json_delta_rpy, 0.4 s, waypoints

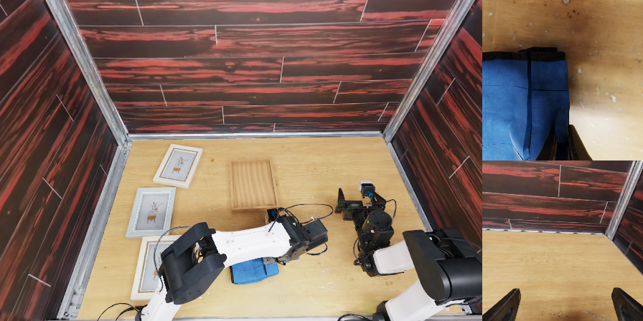R 380 -304 120, 99 -10 -12, -9 -99 9, 90. L 214 -28 51, 32 11 -94, 17 -98 -6, 9. Camera -107 69 882, 63 0 -77, -1 -100 0

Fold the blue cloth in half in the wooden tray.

{"right": {"position": {"x": 0.0, "y": 0.0, "z": 0.1}}, "left": {"position": {"x": 28.1, "y": 49.1, "z": 94.0}, "rotation": {"roll": -23.7, "pitch": -2.9, "yaw": -2.3}, "grip": 0.00}}
